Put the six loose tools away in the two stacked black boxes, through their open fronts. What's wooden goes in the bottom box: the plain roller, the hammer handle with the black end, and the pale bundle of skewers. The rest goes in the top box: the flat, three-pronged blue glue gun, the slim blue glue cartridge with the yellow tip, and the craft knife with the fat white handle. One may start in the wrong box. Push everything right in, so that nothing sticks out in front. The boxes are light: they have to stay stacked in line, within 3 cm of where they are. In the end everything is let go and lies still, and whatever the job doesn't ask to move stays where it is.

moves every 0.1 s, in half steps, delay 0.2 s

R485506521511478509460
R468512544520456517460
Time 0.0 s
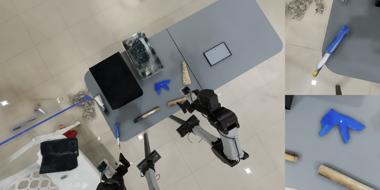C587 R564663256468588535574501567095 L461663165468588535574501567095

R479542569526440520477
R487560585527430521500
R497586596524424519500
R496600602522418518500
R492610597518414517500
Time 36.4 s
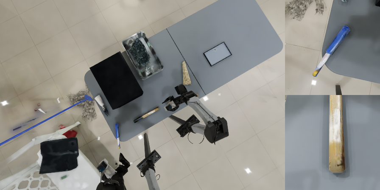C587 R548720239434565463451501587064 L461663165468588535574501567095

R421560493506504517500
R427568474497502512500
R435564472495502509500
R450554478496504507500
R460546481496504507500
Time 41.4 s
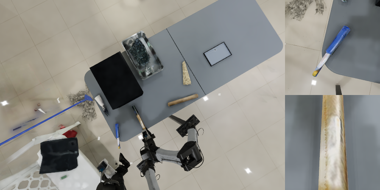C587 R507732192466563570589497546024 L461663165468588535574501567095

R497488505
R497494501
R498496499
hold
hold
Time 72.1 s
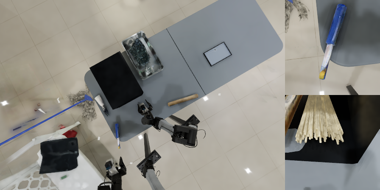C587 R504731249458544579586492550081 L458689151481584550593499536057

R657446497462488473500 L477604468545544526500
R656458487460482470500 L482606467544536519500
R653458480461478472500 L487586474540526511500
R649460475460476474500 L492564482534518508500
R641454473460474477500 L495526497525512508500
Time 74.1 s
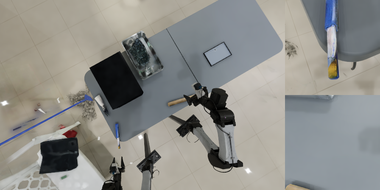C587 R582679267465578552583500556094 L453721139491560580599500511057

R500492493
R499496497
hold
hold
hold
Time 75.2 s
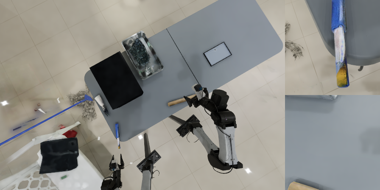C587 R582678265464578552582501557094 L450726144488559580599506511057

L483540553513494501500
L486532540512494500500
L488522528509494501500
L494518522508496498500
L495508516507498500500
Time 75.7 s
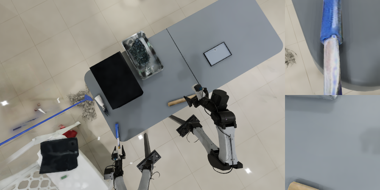C587 R582678265464578552582501557094 L451737155489556582599501512057

L496502511506498501500
L496496507505498503460
L498496508506498501460
L498496508504498500461
L498496508504500500482
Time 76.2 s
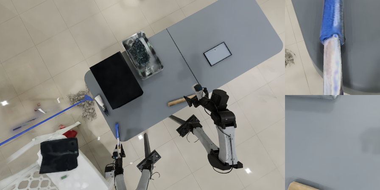C587 R582678265464578552582501557094 L451739156489555583599500513029

L499496506503500502485
L500496504503500502485
L499496502503500502485
L505478499498496492490
L515460495491492483490
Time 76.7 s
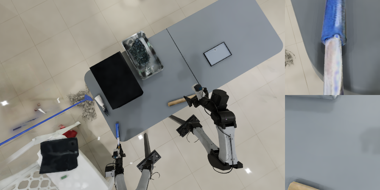C587 R582678265464578552582501557094 L451739157489554583599499514016

L525440505477484484490
L529428517463480488490
L547436534452476491490
L560452540446470485490
L570466543446464485490
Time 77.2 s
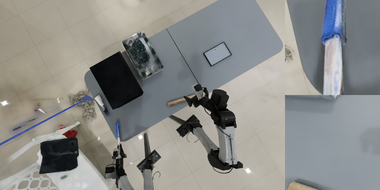C587 R582678265464578552582501557094 L456728161488561578599498516016

L566466541450460487490
L559454541462454494490
L548436544471450502490
L534406550494446515490
L525384556511442525490
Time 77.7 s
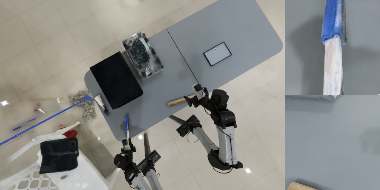C587 R582678265464578552582501557094 L477719176492580560598494521016

L520372560533440531490
L515364569547438534490
L511372573557442533490
L507374580564446533490
L503396571557458526490
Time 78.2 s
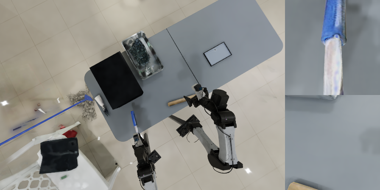C587 R582678265464578552582501557094 L495705189478576562594499534016

L502422559545468522490
L484438539534472517490
L470442524528474516490
L460442516526476515490
L462444513524478514490
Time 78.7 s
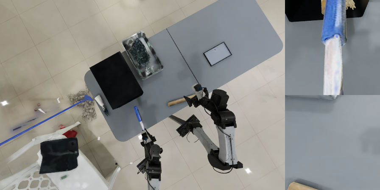C587 R582678265464578552582501557094 L505699199468563571591500541016

L465446512522480513490
L466448510521482512490
L472454509519484511490
L475460506516486509490
L482468503511490509490
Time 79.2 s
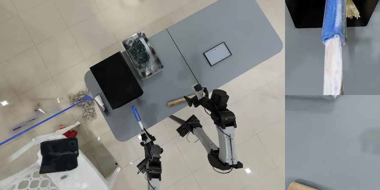C587 R582678265464578552582501557094 L503697200463559572589500545016

L486478501506492506490
L493486500
L497494501
hold
L503504499
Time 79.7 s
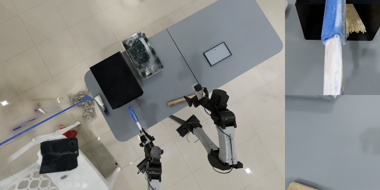C587 R582678265464578552582500557094 L500692201457553573586501551016

L503506499
L503506499
L503506499
L503506499
L503506499
L503506499
L503506499
L503504499
L503504499
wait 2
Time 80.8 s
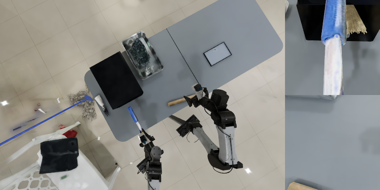C587 R582678265464578552582500557094 L500692201457553573586501551016

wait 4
L496494523504506498490
L490486545508512498490
L466484566508510498490
L443480578508506502490
L432480585507504504490
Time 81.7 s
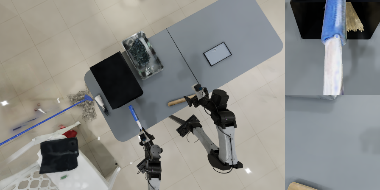C587 R582678265464578552582500557094 L500693204460555573587500549016

L431482587507506504490
L430482584505508503490
L428480583507506504490
L426480587509506505490
L425482588510504506490
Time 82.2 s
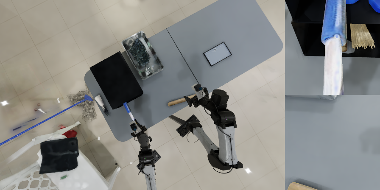C587 R582678265464578552582500557094 L484694220459558571586499550016

L432498581508504507490
L442510572508502507490
L458520552506504506490
L469524542506504506490
L476520525504502505490
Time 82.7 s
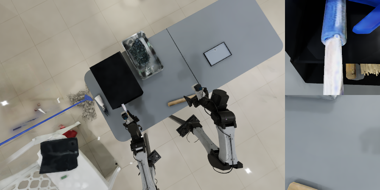C587 R582678265464578552582500557094 L473697233459557571586499551016

L480514518504502505490
L484508512
L487506506
L489504503
L489504503
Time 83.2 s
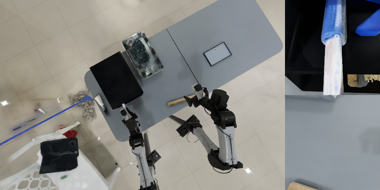C587 R582678265464578552582500557094 L471701237459557571586499550016

L489504503501502503524
L489504503501502503524
L490504501501502503520
L494506499
L499510497
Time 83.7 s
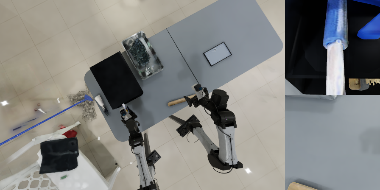C587 R582678265464578552582500557094 L470701237458555572586499550038

L502510497
L499480506517500510514
L493446517540500519514
L499444506550500525508
L505444491554500527500
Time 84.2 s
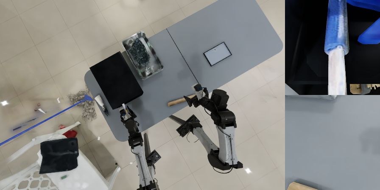C587 R582678265464578552582500557094 L469700239458551575587500549048

L510440483557502529500
L512428479559500530500
L513430482557500529500
L514444480551500527500
L509480480533500519486
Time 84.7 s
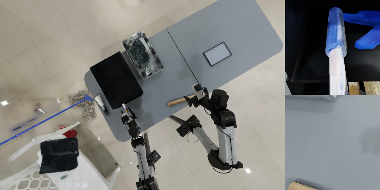C587 R582678265464578552582500557094 L470700236454526585588499548052

L508518482515498511486
L507514488506498506492
L507504492
L506496494
L504500493
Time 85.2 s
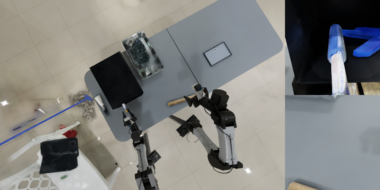C587 R582678265464578552582500557094 L470700234453509588588500547039

L507504492
L507508492
L506506494
L505502496
hold
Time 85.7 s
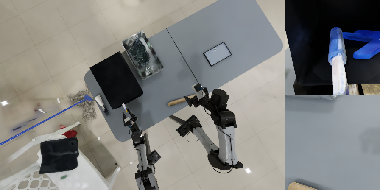C587 R582678265464578552582500557094 L471700233452508588588500548039

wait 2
L500496500
L500496500
L505496503
L510496506
L510496506
L505496503
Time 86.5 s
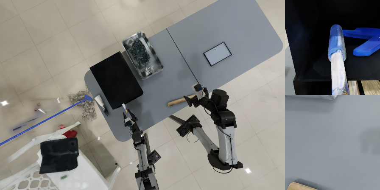C587 R582678265464578552582500557094 L471700233452509587588501548039

L499496502503500499461
L497496501503498499461
L497496501503500499483
L499496502503500499485
L499496502503500499485
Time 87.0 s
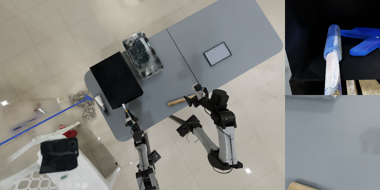C587 R582678265464578552582500557094 L472700233452508587588501548016

L499496502503500499485
L499496502497502498490
L502494501490502497490
L497472510495502497490
L494452518498502499490
L484456535
L478460545
L471472555
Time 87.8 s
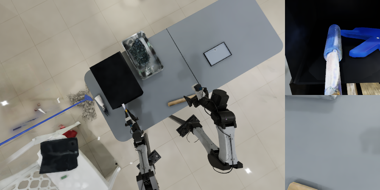C587 R582678265464578552582500557094 L472698234452511587588501548016

L464494558
L461518558
L462522557
L466512550
L468500544
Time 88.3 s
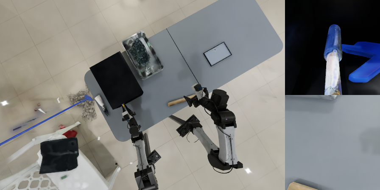C587 R582678265464578552582500557094 L467695245452510587588501548016

L477496528
L484494516
L491496508
L492496507
L492494507
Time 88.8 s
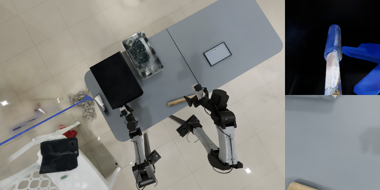C587 R582678265464578552582500557094 L464697250453510587588501547016

L492494507
L492494507
L493498505
hold
hold
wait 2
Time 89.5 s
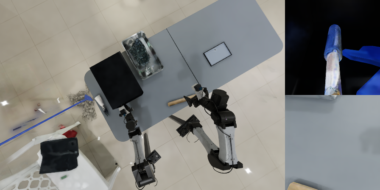C587 R582678265464578552582500557094 L463697251453510588588500547016

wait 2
L500498500500498500514
L500498500500498500510
L500500500500498500508
L502506497
L502508497
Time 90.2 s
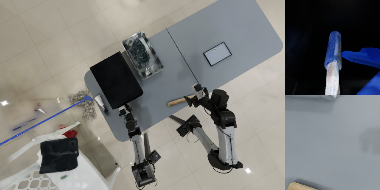C587 R582678265464578552582500557094 L462696252453509588588500547026

L502508497
L511506481
L519504463
L535500437495500497500
L548476422497502498500
L549474424492512493500
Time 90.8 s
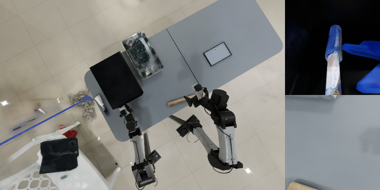C587 R582678265464578552582500557094 L464699248453512587588501547026

L546498432484522488500
L508538431469530482540
L476570421458534478540
L428578417460526481523
L412572416464522486500
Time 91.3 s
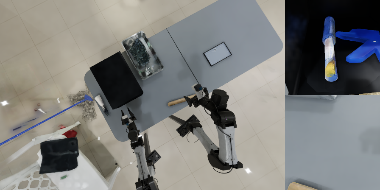C587 R582678265464578552582500557094 L468696235461520590592500540054

L412596416459510483500
L411620418453500477500
L418622434451494476500
L422612443452490475500
L440570465466492483500
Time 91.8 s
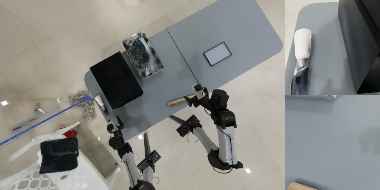C587 R582678265464578552582500557094 L444711217462543582591500542066

L454538480477494489500
L479526485485498494500
L494524487488500493500
L503524488490500494500
L502520489491500495500
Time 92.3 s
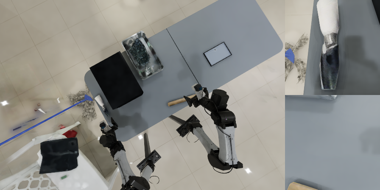C587 R582678265464578552582500557094 L432720213461557572588500547066

L501516491493500496500
L500514493495500497500
L500512493
L499508495
L499504497
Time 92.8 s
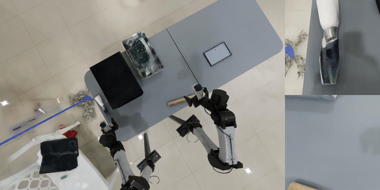C587 R582678265464578552582500557094 L433722212462560570588500547066

hold
hold
hold
L483496520506498506500
L468496539512496512500
L459516559515496514500
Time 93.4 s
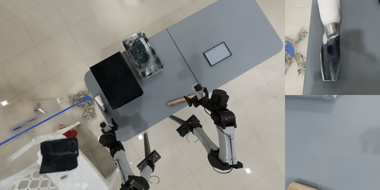C587 R582678265464578552582500557094 L432722212463561570588500547066

L460532572516496512500
L467544573515498506500
L476546574514498504500
L481534561513498505500
L485526549511498504500
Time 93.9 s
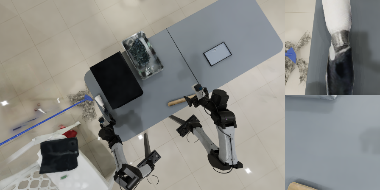C587 R582678265464578552582500557094 L425732220459558571587502549066

L493518535510498503500
L495514529509500501500
L502508520507500500500
L508508514
L513508510502500497460
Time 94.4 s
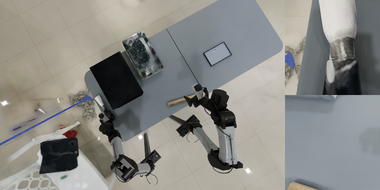C587 R582678265464578552582500557094 L421739227457554572587502550066

L514508508502500497460
L514508508502500497460
L514508508503500495472
L512508507502500497475
L511508504502500497475
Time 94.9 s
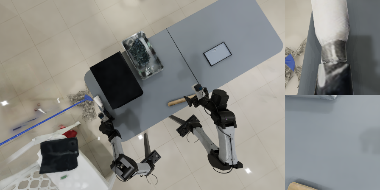C587 R582678265464578552582500557094 L421739228457554573587502550026

L509508501499502497475
L504482489500494500490
L500454479501486503490
L523422460505468507490
L542388444512454512490
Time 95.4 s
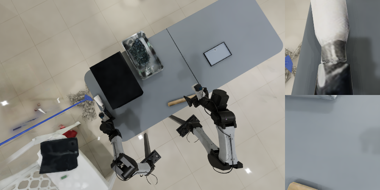C587 R582678265464578552582500557094 L422739228457553573586501551026

L572372428515444518490
L580360426523436525490
L591370423522434529490
L597386417520434530490
L600400419516442528490
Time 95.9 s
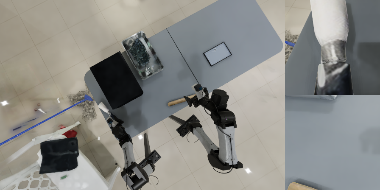C587 R582678265464578552582500557094 L442730216441554560573503568026

L605408420515450525490
L604412433512466519490
L603420442510478515490
L602436453501498505490
L602452455493512500490
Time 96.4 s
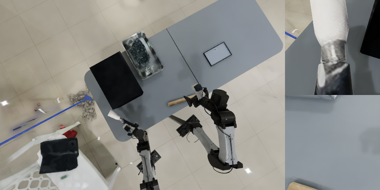C587 R582678265464578552582500557094 L473716207426542552559505580026

L602456467483528493490
L603452479479538488490
L595434500481544484490
L590414520488548481490
L566412527495538485490
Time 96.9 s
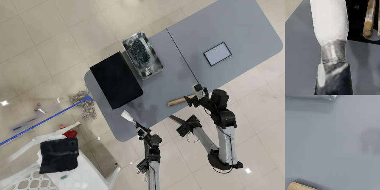C587 R582678265464578552582500557094 L495708205439548563574506567026

L544418523498530492490
L522446510497518498490
L509462501499510502490
L501472494501506503490
L499472495
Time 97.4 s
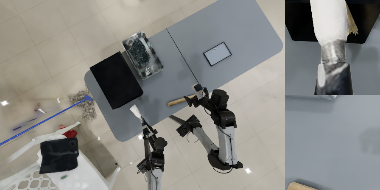C587 R582678265464578552582500557094 L506696210457555572586500552026

L498470496505504503490
L497468498505502503490
L496468500507502504490
L496472502505500503490
L496482502
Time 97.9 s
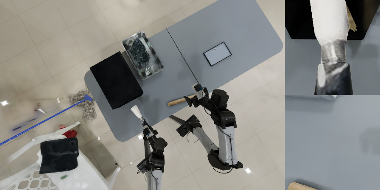C587 R582678265464578552582500557094 L506696210458555572587501550026

L497492501
hold
hold
hold
hold
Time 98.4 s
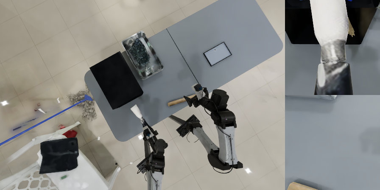C587 R582678265464578552582500557094 L506693210458554573587501549026

L494494522503502499490
L489486542505506499490
L472484572504506498490
L458488591502506497490
L451494601502506497490
L452498602501506498490
L453500605502508497490
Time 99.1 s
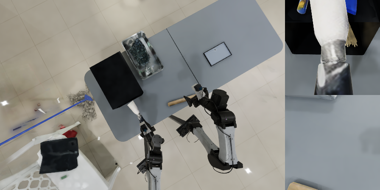C587 R582678265464578552582500557094 L500691219457554573586501550026

L452502606504508498490
L452512599504506498490
L456520592505504499490
L467530573504504498490
L475534559504504498490
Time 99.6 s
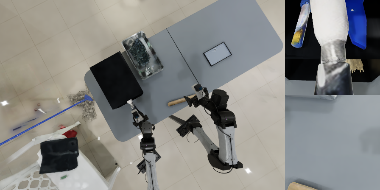C587 R582678265464578552582500557094 L488691237456555572586501551026

L484536539
L490536529502504497490
L494524522
L497520517
L498514515
